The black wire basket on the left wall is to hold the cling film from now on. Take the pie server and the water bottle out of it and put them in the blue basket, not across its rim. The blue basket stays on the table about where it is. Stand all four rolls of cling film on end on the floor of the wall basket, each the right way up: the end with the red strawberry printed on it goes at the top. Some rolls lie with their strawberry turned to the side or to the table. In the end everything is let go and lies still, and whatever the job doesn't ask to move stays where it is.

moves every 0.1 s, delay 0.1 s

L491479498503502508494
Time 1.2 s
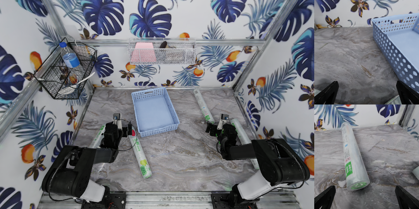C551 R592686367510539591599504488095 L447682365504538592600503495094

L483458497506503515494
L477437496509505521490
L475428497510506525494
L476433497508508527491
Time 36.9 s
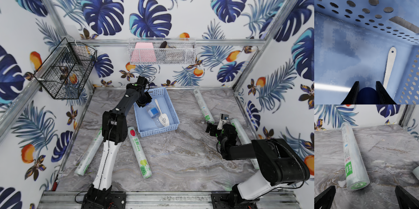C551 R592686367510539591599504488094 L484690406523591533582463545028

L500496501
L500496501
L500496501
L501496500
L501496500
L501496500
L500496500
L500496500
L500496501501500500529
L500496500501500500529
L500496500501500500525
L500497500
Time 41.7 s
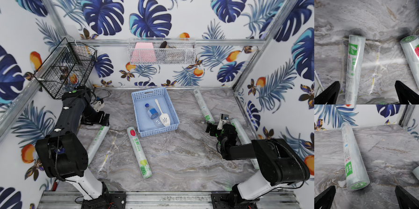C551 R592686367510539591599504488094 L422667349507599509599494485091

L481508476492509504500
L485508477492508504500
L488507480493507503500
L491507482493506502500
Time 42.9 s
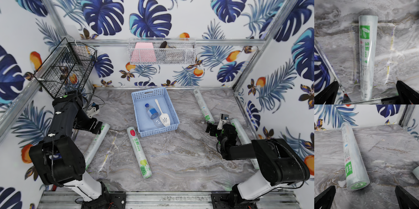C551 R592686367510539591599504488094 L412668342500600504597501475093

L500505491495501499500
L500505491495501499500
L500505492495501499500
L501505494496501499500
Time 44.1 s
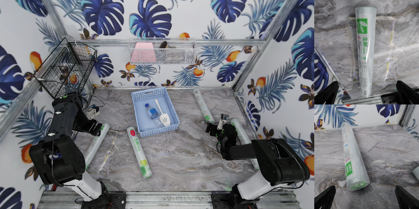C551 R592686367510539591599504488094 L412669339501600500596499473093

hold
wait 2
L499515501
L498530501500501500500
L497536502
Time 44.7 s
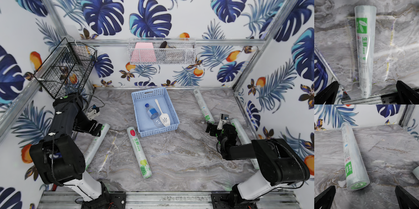C551 R592686367510539591599504488094 L413673338502600498596497474093

L495538506503501501500
L494536510505501502500
L494534511505502502500
L495523512505502502500
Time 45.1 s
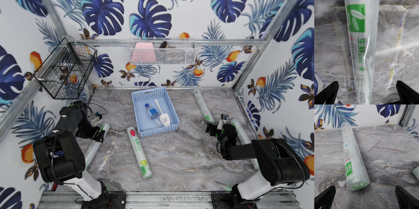C551 R592686367510539591599504488094 L413686336503600496596496474093

L495519512505501502500
L496516510505501502500
L497517507503501501500
L497515506
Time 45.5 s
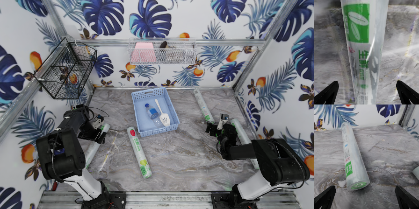C551 R592686367510539591599504488094 L412692338502600498596497473093

L497512506
L497510505503501501500
L498509504503501501500
L498510504
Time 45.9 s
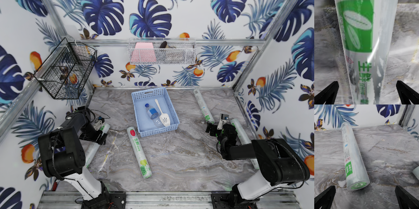C551 R592686367510539591599504488094 L412696338502600498596498473093

L498510504
L498508504
L498504504
L498501504
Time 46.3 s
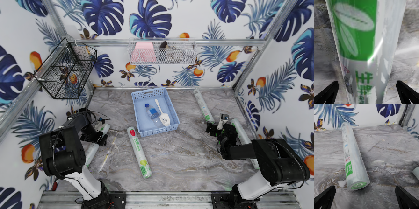C551 R592686367510539591599504488094 L412698338502600498596498473093

L499501503
L499501502
L499501502
hold
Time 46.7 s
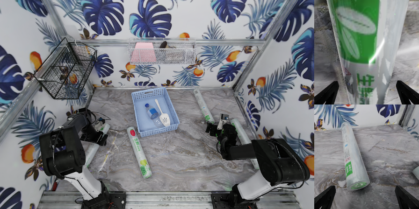C551 R592686367510539591599504488094 L412698339502600499596498473093

hold
hold
hold
hold
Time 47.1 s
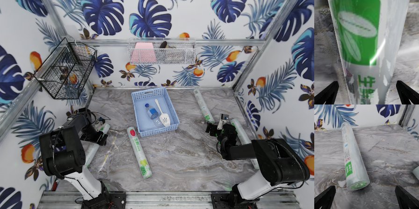C551 R592686367510539591599504488094 L411698339501600500596499472093

L500500499500500500460
L500500499500500500460
L500500500500500500460
L500499500500500500460
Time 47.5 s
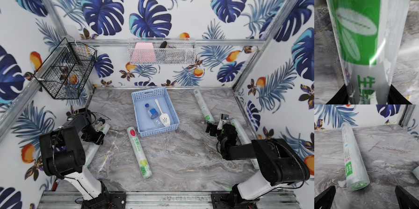C551 R592686367510539591599504488094 L412699339502600500596498472048

L500499501500500500460
L500499501500500500460
L500499501500500500460
R499498508495498499500 L500484501
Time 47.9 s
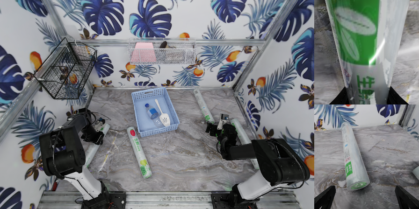C551 R592686367510539591599504488094 L412699339502600500596498472048

R498497515491497499500 L500469501
R497495522487495498500 L499454502
R498496515490496499500 L499459502
R497501512487495498500 L502454501503499501490
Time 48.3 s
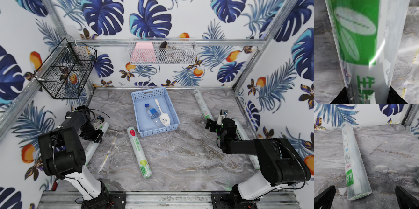C551 R592683374508545589599503490094 L411692341502600499596498472048

R497506510484495498500 L504451499504499500490
R496501517482494497500 L505443501506499500490
R497502512486495498500 L504452503506499500490
R497510509483494498500 L508453506510498500490
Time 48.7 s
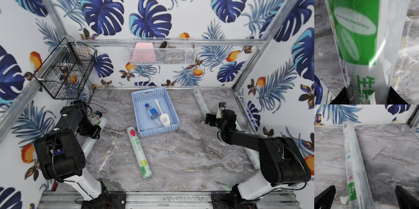C551 R591679381505552585600501493094 L411681342501600503596500472048

R497518507479494498500 L511454509512497499490
R497515513479494498500 L512450513515496499490
R496508516478493497500 L512444521521495500490
R496508514476492497500 L515442525524495500490
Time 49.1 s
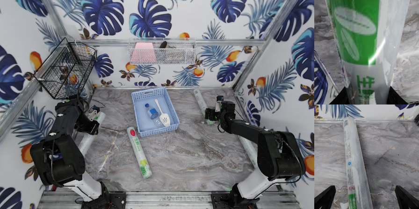C551 R590679387503564577600498498094 L412671344501599512597502475048

R497511508478493498500 L514451522521495499490
R497512502476493498500 L513450526523495499490
R497513499474493498500 L512448530525494499490
R497511499477494498500 L511450529525495500490
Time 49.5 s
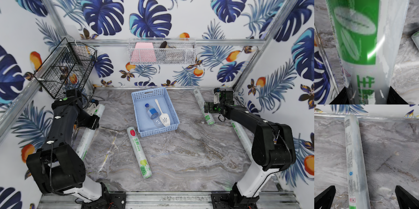C551 R589677394500576565600496504094 L415663349501597525598504480048

R497508494477494498500 L511443532527495500490
R497508488474494498500 L510439533529495500490
R497507488476495499500 L509442532528495500490
R497504482476495499500 L509438533529495501490
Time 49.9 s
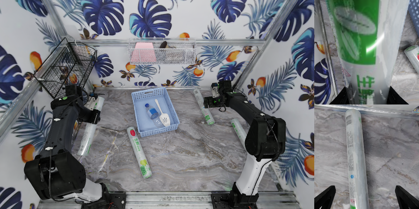C551 R589674398500584554600495508094 L418654355499592540599507485048

R496503472474495499500 L509434534530495501490
R496502472475496499500 L508434533529496501490
R496500469475496499500 L506429533531495501490
R497500465473496499500 L505425533532494501490
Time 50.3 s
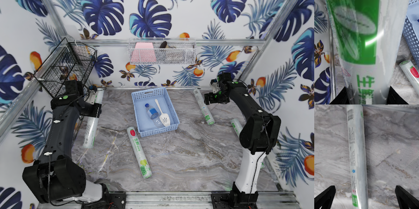C551 R589670396499592540599496511094 L420645361498585553599509490048

R497501465474496499500 L505426531532495501490
R497505469478497500500 L505422532533495502490
R497511471482497500500 L503432525528496502490
R497513476486498500500 L503427526530495502490
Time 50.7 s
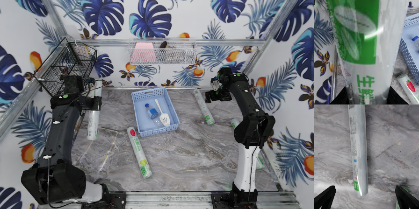C551 R589667392500596527599497513094 L422636368496576565599510495048

R497512482490498500500 L502426525530495502490
R496510488493498501500 L503418527533495502490
R496509490494498501500 L502425522530496502490
R496509491494498501500 L502420524531496501490
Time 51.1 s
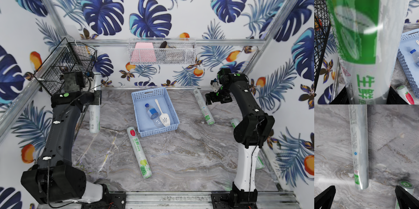C551 R589668389499598522599498514094 L423628373493567574599510499048

R497508493495498500500 L502420523531495501490
R498506496497499500500 L502427520528496501490
R499502499 L503424523530496501490
L502422524530496501490
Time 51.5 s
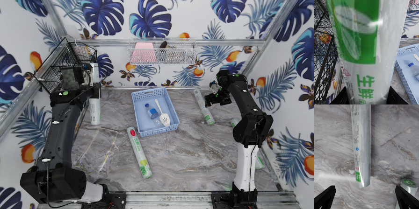C551 R588670387499598518599498515094 L423619377491557581599510504048

L502429521528496501490
L502425522529496501490
L502421521530496501490
L501427518528496501490
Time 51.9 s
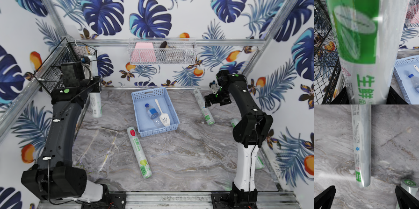C551 R588670387499598517599499515094 L423612382488548587599510508048

R500498501 L502421519531496501490
R500498501 L502418518532496500490
R500498501 L502424515529496500490
R500497502 L502417516531496500490
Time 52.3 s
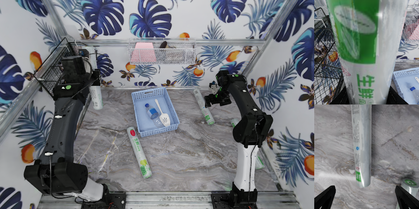C551 R588671387499599517599499515094 L424603388485538591599510512048

R500496502 L502427509527497500490
R500496501 L502419512530496500490
R500496501 L502416512532496500490
R500496501 L503422509529497500490
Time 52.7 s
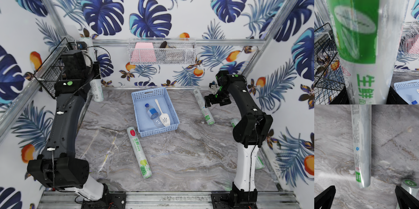C551 R588671387499599517599499515094 L423596393482529594598509516048

R500496500 L503417508531497500490
R500496500 L502426502527497499490
R500496500 L503418505531496499490
R500496500 L504427500527497499490
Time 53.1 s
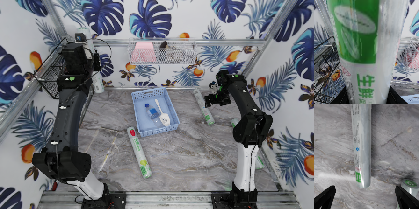C551 R588671387499598517599499515094 L423588398480519596598508519048

R500497500 L504423502529497499490
R500497500 L503428498527498499490
R500497500 L503425498528498499490
R500497500 L503426496528498499490
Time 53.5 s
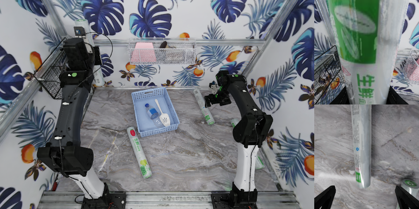C551 R588671387499598517599499515094 L424582402478511597597506522048

R500497500 L504425496528498499490
R500497500 L504428494527498499490
L504432492526498499490
L504436490524499499490
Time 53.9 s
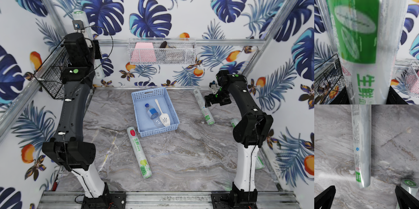C551 R588670387499598518599498515094 L424576406476503597597505524048

L504438488523499499490
L504438488523499499490
L505439487523499499490
L505440487523499499490
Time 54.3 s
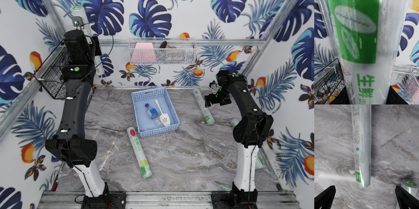C551 R588670387499598518599498515094 L423573407474499597597504526048

L505444486521500499490
L504446484520500499490
L504448483519500499490
L504449483519500499490
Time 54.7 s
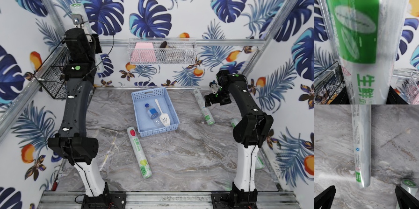C551 R588670387499598518599498515094 L424571408474496596596503526048

L504450483519500499490
L505452484518501499490
L504455485517501499490
L503461486515501499490
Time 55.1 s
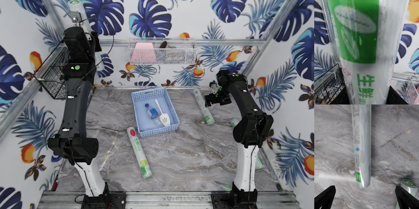C551 R588670387499598518599498515094 L424566407474491596596502526048

L501470489512500500490
L501480492508500500490
L501486493506500500490
L501491494503500500490
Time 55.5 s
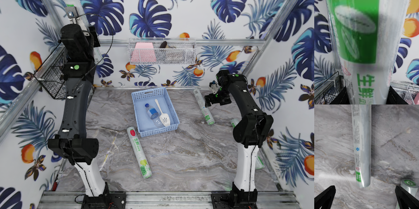C551 R588670387499598518599498515094 L424560405473483595596499527048

L500494495
L500498496
L500499497
L500499497
